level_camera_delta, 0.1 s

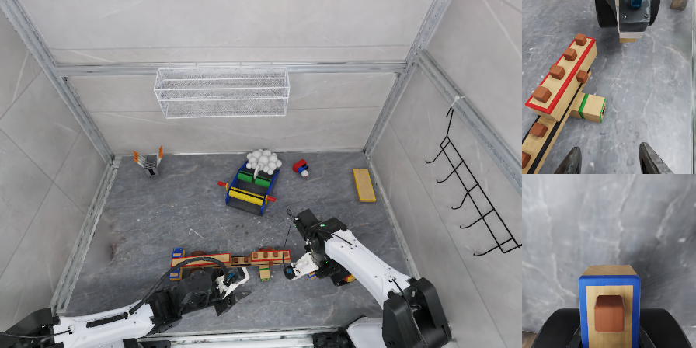R 207 832 281, 20 98 3, -33 4 94, 31. L -34 810 218, 79 50 36, 41 1 -91, 45. Camera 912, 2 79 61, 100 -2 0

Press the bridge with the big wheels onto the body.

R485463507495507523469 L500500500500500500501
